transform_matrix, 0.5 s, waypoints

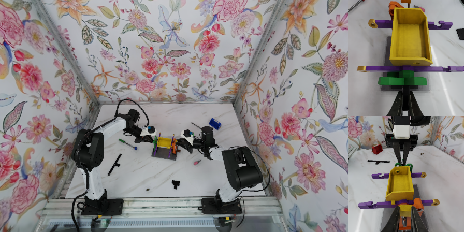R 312 -89 134, 25 94 -25, 97 -25 1, 16. L 340 78 102, -13 -69 -71, -99 17 1, 9. Camera -120 -61 901, 64 0 -77, -1 -100 0
right matrix: 0.049 0.968 0.247 0.312 0.246 -0.251 0.936 -0.089 0.968 0.015 -0.251 0.134; gripper: 0.016
left matrix: -0.111 -0.986 -0.128 0.340 -0.704 0.169 -0.689 0.078 0.701 0.013 -0.713 0.102; gripper: 0.009

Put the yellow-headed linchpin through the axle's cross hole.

right matrix: 0.075 0.960 0.269 0.314 0.249 -0.279 0.927 -0.090 0.966 -0.002 -0.260 0.130; gripper: 0.000
left matrix: -0.129 -0.983 -0.128 0.341 -0.699 0.181 -0.692 0.076 0.704 0.000 -0.711 0.101; gripper: 0.000
